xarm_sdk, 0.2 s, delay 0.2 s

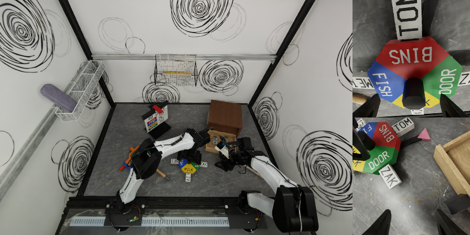R 218 -205 73, 26 57 -78, 76 -62 -19, 60. L 218 -25 68, -5 3 -100, -22 -98 -2, 85. Camera -137 52 894, 64 -1 -77, 0 -100 1
right.set_servo_cartesian([218.4, -204.6, 72.6, -166.0, -36.2, 42.4])
right.set_gripper_position(546)
left.set_servo_cartesian([217.7, -25.3, 67.5, -178.7, 3.1, -12.4])
left.set_gripper_position(771)

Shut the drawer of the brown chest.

right.set_servo_cartesian([255.8, -225.3, 90.0, -173.1, -31.8, 11.0])
right.set_gripper_position(541)
left.set_servo_cartesian([224.5, -29.4, 83.4, -179.8, 0.6, -46.9])
left.set_gripper_position(775)
